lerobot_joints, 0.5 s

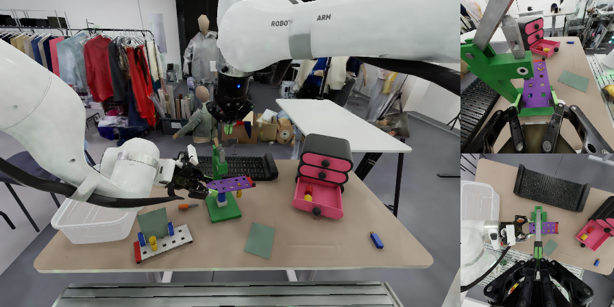R joints 47 -6 0 -100 -8 108 34, 425 1 356, 25 7 -97, 28 -96 0, 0. L joints -56 -2 28 -142 -105 140 138, 456 48 119, 25 -85 -47, -96 -28 -1, 71. Camera -118 11 589, 86 -3 -50, -2 -100 2
{"right_j1.pos": 47.1, "right_j2.pos": -5.7, "right_j3.pos": 0.3, "right_j4.pos": -100.4, "right_j5.pos": -8.2, "right_j6.pos": 107.9, "right_j7.pos": 33.7, "right_grip.pos": 0, "left_j1.pos": -55.9, "left_j2.pos": -1.7, "left_j3.pos": 27.8, "left_j4.pos": -141.7, "left_j5.pos": -104.8, "left_j6.pos": 140.0, "left_j7.pos": 137.5, "left_grip.pos": 84}

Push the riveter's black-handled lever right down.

{"right_j1.pos": 47.1, "right_j2.pos": -5.7, "right_j3.pos": 0.3, "right_j4.pos": -100.4, "right_j5.pos": -8.2, "right_j6.pos": 107.9, "right_j7.pos": 33.7, "right_grip.pos": 0, "left_j1.pos": -55.8, "left_j2.pos": 0.4, "left_j3.pos": 28.0, "left_j4.pos": -141.6, "left_j5.pos": -107.1, "left_j6.pos": 138.4, "left_j7.pos": 140.1, "left_grip.pos": 37}
